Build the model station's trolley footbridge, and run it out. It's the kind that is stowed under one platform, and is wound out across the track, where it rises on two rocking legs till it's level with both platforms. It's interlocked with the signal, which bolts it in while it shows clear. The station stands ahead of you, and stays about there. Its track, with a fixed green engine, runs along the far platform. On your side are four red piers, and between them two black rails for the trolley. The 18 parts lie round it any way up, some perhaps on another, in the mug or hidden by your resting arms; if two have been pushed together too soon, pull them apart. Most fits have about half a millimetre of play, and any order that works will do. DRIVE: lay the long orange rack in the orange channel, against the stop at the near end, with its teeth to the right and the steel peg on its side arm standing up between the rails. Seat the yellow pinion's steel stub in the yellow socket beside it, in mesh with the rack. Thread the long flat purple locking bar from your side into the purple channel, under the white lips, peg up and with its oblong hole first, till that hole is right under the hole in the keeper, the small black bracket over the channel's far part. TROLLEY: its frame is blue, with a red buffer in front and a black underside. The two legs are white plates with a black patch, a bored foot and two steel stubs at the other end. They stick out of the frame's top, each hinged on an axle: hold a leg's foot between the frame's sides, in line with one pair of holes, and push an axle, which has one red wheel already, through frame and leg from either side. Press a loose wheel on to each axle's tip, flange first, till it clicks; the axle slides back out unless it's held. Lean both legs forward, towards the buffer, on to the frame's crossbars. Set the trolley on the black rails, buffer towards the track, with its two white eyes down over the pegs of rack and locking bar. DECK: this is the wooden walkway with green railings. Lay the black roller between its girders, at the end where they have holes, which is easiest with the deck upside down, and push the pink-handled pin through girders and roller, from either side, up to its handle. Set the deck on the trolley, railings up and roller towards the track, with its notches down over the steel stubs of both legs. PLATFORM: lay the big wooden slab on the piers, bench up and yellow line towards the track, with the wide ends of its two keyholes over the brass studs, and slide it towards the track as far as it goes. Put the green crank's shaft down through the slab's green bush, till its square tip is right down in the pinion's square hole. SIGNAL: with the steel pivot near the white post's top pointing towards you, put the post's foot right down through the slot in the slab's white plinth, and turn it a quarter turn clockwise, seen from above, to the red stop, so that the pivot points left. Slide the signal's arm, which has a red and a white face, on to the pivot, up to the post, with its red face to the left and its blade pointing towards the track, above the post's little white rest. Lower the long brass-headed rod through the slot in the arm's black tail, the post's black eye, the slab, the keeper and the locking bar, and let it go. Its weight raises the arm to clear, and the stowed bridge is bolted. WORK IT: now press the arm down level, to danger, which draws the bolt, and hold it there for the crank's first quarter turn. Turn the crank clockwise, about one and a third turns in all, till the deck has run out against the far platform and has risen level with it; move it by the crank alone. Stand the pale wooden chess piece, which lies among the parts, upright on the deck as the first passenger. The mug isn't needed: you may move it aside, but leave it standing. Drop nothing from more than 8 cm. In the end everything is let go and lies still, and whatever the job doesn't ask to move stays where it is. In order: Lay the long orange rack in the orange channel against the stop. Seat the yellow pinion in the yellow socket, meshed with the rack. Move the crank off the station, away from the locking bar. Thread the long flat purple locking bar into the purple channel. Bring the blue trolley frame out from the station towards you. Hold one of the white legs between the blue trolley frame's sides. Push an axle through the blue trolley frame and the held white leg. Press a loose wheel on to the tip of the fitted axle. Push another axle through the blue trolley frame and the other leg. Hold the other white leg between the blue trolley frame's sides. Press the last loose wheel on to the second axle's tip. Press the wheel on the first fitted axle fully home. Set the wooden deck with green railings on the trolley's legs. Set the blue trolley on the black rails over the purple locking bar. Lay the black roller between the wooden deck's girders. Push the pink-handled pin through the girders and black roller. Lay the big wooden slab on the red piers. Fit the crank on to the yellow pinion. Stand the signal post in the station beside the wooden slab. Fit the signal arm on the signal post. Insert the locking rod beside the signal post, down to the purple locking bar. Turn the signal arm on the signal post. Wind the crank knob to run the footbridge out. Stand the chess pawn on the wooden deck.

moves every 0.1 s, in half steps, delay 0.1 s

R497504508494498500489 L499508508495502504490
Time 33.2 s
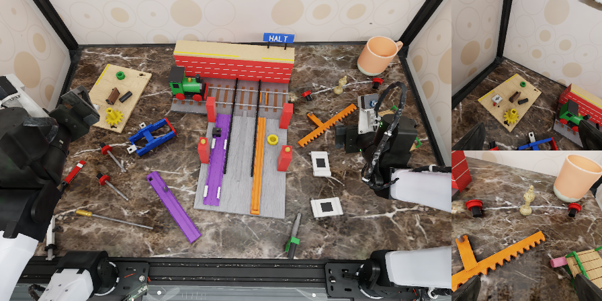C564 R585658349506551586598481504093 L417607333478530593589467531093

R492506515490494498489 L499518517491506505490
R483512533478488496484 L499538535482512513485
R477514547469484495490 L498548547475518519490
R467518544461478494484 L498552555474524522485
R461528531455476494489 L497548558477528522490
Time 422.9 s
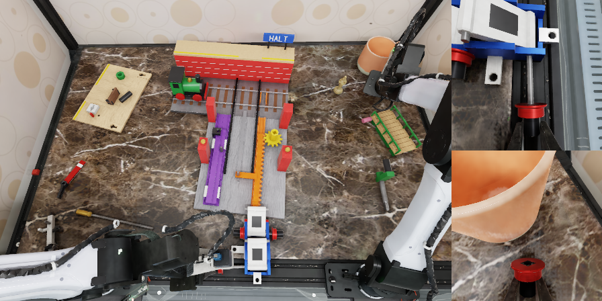C564 R613666386523576561594500465016 L488669259558581495502493400017

R413434433485470505490
R408456431481470506490
R412470423478470506490
R418470418478470506490
R419464416481470506490
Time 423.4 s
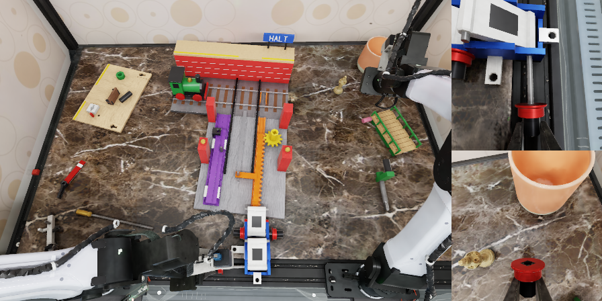C564 R599656377511580558598500482016 L488669259558581495502493400017

R422462414481470506490
R423464411481470506490
R426470408481470506490
R425482404478468506490
R423490402478466506490
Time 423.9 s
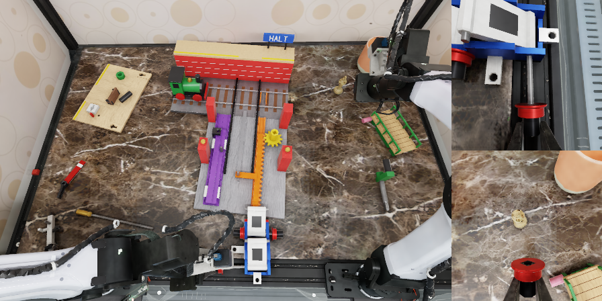C564 R586648365499585553600502499016 L488669259558581495502493400017

R431496411478470506490
R430504410478466506490
R431510409477464507490
R441510416478468506490
R438510413480466507490
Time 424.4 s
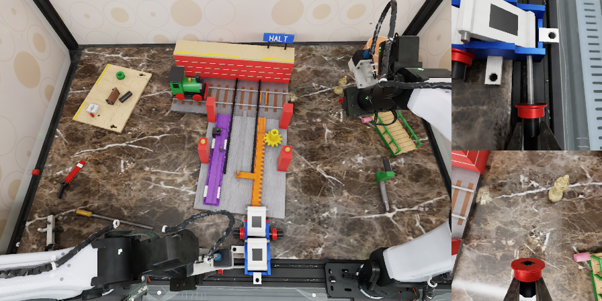C564 R575649353487590542598505518016 L488669259558581495502493400017

R437508409480464507490
R444506414480466507490
R441502408478464508490
R442502402478464508490
R447502406481468509490
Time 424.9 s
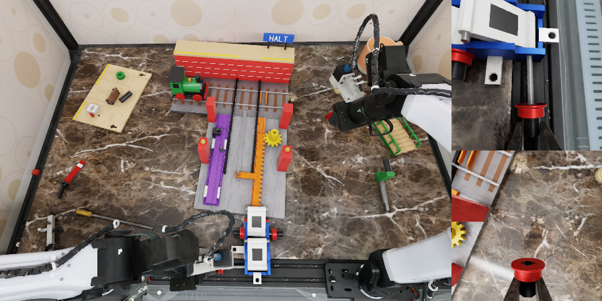C564 R565651342478593530593511536016 L488669259558581495502493400017

R448502400479466510490
R449502396478464511490
R455502402478466511490
R452500393476464513490
R453498387476464513490
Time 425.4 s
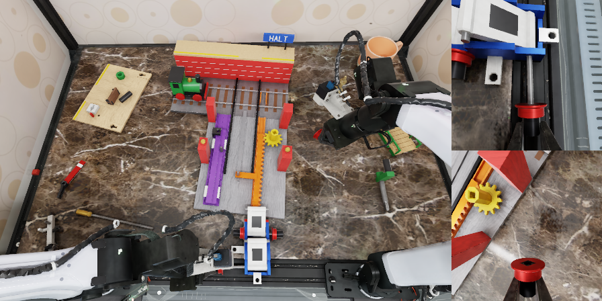C564 R557652330469594517584518552016 L488669259558581495502493400017

R458496394478466511490
R458494388476466513490
R460492384475464514490
R464494388475468514490
R466490381473466515490
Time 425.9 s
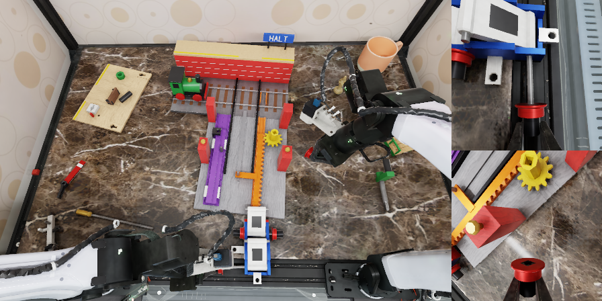C564 R550651317462592502570527566016 L488669259558581495502493400017

R468488377473466515490
R471488385473468515490
R472484379472468516490
R473482375470466518490
R477484379471470515490
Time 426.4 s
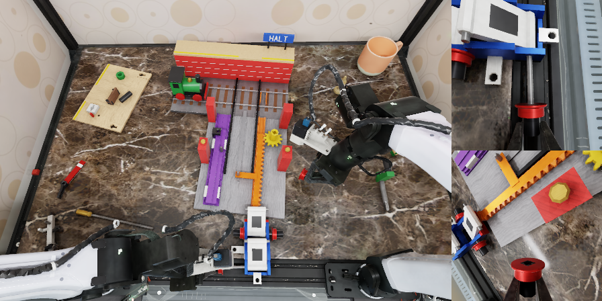C564 R545650303457589486555538575016 L488669259558581495502493400017

R481480374469468516490
R481478371469468519490
R485480378470472518490
R479494381468470518490
R470508383466468519490
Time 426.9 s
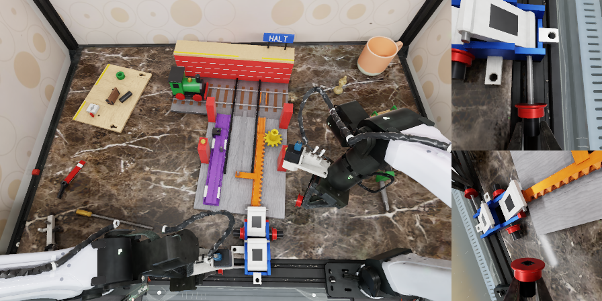C564 R541649288454583470537549579016 L488669259558581495502493400017

R472510397469472516490
R471522406468476515490
R469532416469478516490
R466542413469478516490
R471542414471478515490
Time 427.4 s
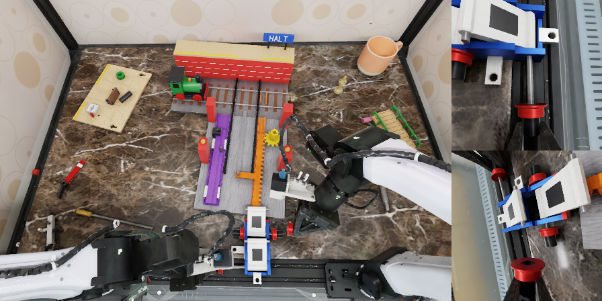C564 R534656273456574450518562576016 L488669259558581495502493400017

R474532424475482517490
R481526432478486514490
R487518440479490513490
R492508451481492509490
R496506459484494506490
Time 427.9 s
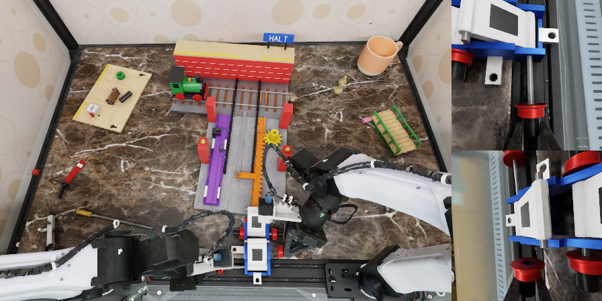C564 R530664265457567440506569572016 L488669259558581495502493400017

R498506462484496503490
R501506459484498503490
R504506459483498502490
R504506459482498500490
R507500462483498499490
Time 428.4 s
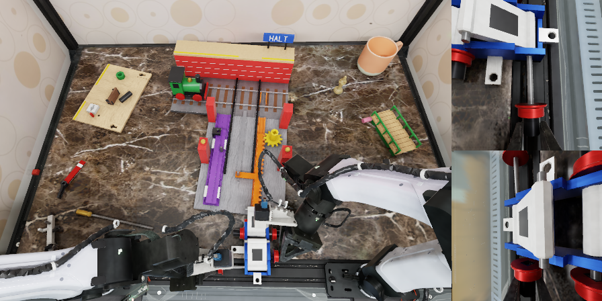C564 R528667263457566438502569572016 L488669259558581495502493400017

R508500464483500499490
R508500467485500497490
R510500465483500496490
R510496465483500496490
R512490465483502496490
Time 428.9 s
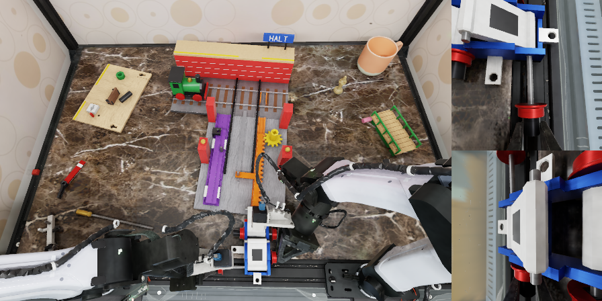C564 R527670263457565438500569572016 L488669259558581495502493400017

R512488465483502496490
R514488464482502494490
R512488465482502494490
R514488464482502494490
R514486464482502494490
R514486464482502494490
R514486464482502494490
R514486464482502494490
R514486464482502494490
R512486468483502496490
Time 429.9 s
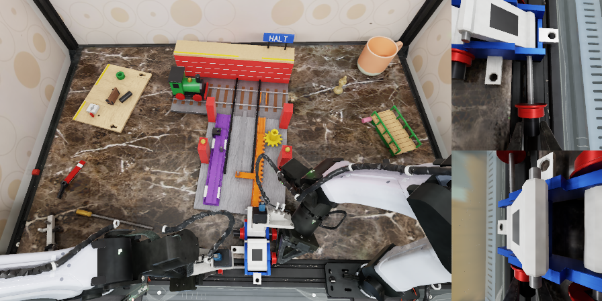C564 R528670262457564437501571571016 L488669259558581495502493400017

R510488478487502498490
R505490488493502498490
R503492492
R503494495
R503494495
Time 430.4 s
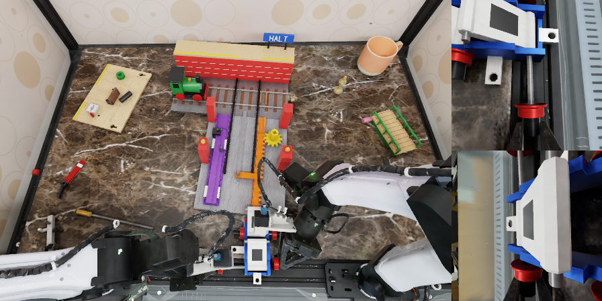C564 R528669260456562435502573568016 L488669259558581495502493400017

R503496495
R505496493
R505496493
R505496493
R503496495
R503494495
R503496495
R502496496
R503496497
R503496497
R500500494498498501490 L501502504500504497490
R498502491500498503490 L499506508500510494490
R496504490500498506490 L500506506500510494490
R492508491502498509490 L501504502500508494490
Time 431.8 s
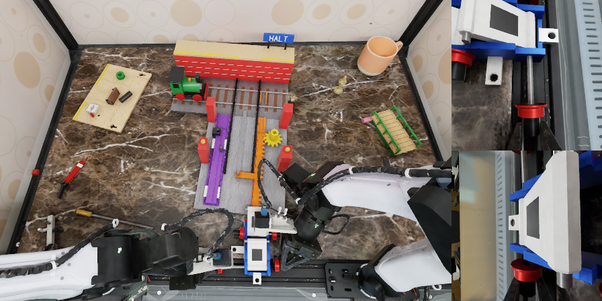C564 R529669258457561433502575567016 L488670259559580493500492400017

R489506499504500507490 L509502498502506496490
R483502504504500505490 L514500498
R485500507 L514500498
R488500508 L517498498
R491500511 L518496500
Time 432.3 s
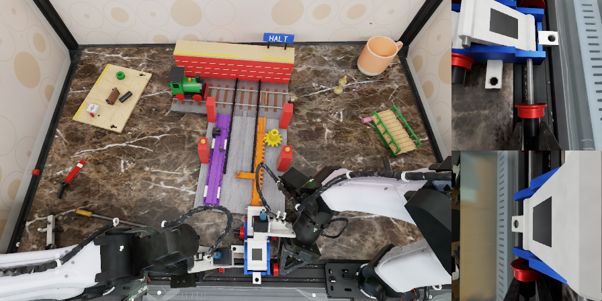C564 R528670257457560433500574567016 L489670260560579493498493400017

R491500511 L517496501
R492498509 L518496500500502497490
R492498509 L521494500
R492498509 L520494499
R492498509 L523492499
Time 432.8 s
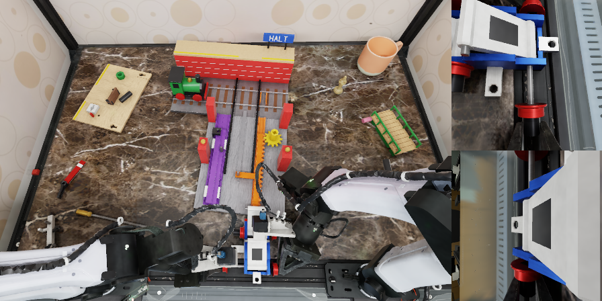C564 R528670257456560433501574567016 L492670260560579492498492400017

R492498509 L523492499502500496490
R492498509 L521492500
R492500507 L517492501
R495500504 L515492503
L514492501
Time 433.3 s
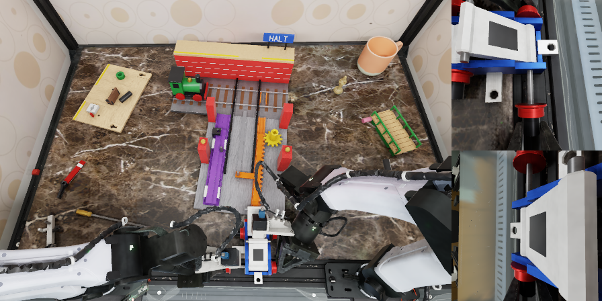C564 R527669258456561434500574568016 L493670259561579492497492400017

L514492501
L513492502
L513492502
L513492502
L513492502
L513492502
L513492502
L510492502
L508492501
L508492501
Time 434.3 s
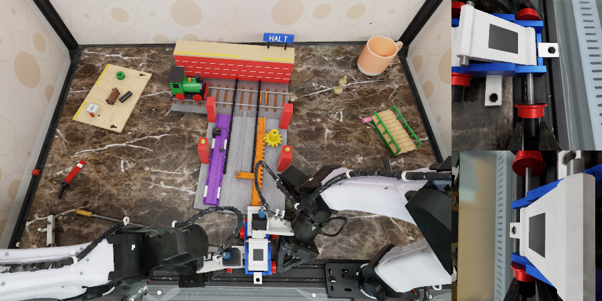C564 R527669258456561434500573568016 L494670260561579493498493400017

L508494501
L508494501
L508492501
L507494502
L507492502
L507492502
L507494502
L507494502
L507494502
L507494502
L507494502
L507494502
L506494500
L506494500
L504494499
L511494501
R500500500 L517494501
R498500501501500502490 L521492500
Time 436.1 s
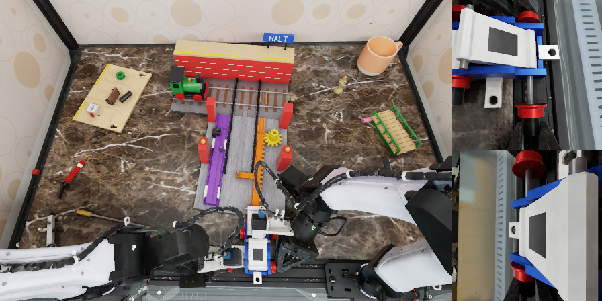C564 R527669258455561434500573568016 L495670260561579493497493400017

L524492500
L524492500
R497500503 L524492500
R497500503503498503490 L527492500
R497500503 L526492499
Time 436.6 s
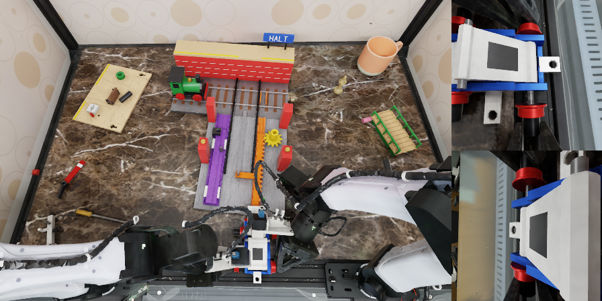C564 R527669258455561434499573568016 L498669260560579493497493400017

R497498503 L527490500
R495498504 L526490499500500494490
R492496507502500506490 L525484502502500490490
R491494508504500507490 L525480502502500487490
R488492508504500507490 L525478502502500487490
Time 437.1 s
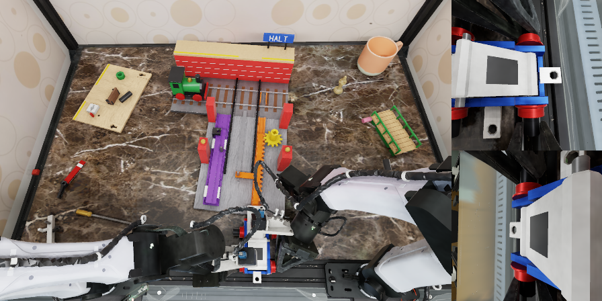C564 R527669258456561434499573568016 L501669260560580493497493400017

R484492512504500510490 L531472502503500485490
R481490514505500512490 L537466503503500482490
R478490517505500515490 L542460503503500479490
R475490519506500516490 L546456505503500476490
R470488521507500518490 L551450504503500473490
R469486522508500522490 L555444505504502470490
R464484523510502523490 L561436506505502469490
